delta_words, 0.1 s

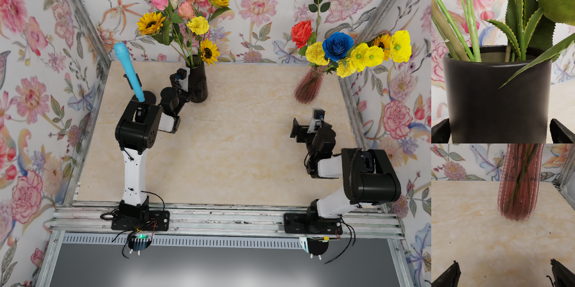R 370 818 527, 6 28 96, 100 -4 -5, 93. L -82 762 710, 44 -9 89, 90 1 -44, 93. Camera 907, 1 89 46, 100 -1 0

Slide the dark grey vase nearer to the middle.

L right 3 down 8 away 11 tipnear 1 ccw 1
